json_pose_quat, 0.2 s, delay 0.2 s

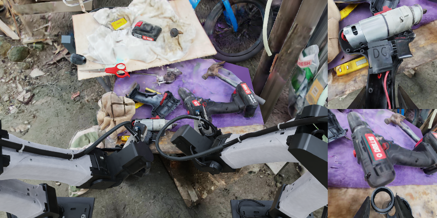R 265 -133 49, 81 -17 -57, 4 -94 33, 34. L 192 84 30, 64 -22 -73, -35 -94 -2, 43. Camera -117 -1 730, 56 1 -83, 2 -100 0
{"right": {"position": [0.265, -0.133, 0.049], "rotation": [0.143, 0.880, 0.093, 0.444], "gripper": 0.034}, "left": {"position": [0.192, 0.084, 0.030], "rotation": [0.054, 0.914, -0.171, 0.363], "gripper": 0.043}}

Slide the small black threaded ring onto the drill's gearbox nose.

{"right": {"position": [0.280, -0.098, 0.073], "rotation": [0.137, 0.884, 0.332, 0.298], "gripper": 0.000}, "left": {"rotation": [0.055, 0.914, -0.171, 0.363], "gripper": 0.000}}
